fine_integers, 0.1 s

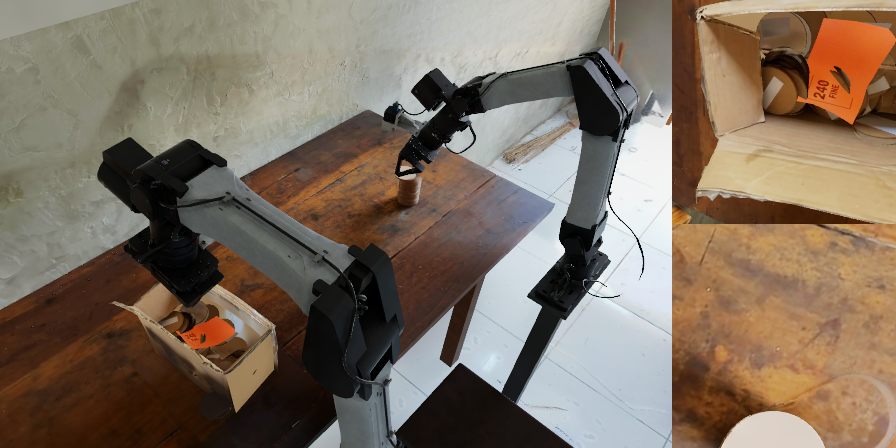R 424 -268 100, 48 16 -86, 31 -95 0, 80. L 362 362 249, 32 4 -95, -94 -13 -33, 77. Camera -129 535 812, 50 -52 -69, -71 -70 1
42351,-26811,10011,-29176,-4568,-7927,8025,36222,36242,24929,-21713,18861,-3184,7704

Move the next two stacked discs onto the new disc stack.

42242,-26553,8459,-29341,-4456,-7455,8000,36236,36247,24903,-21718,18860,-3179,7828
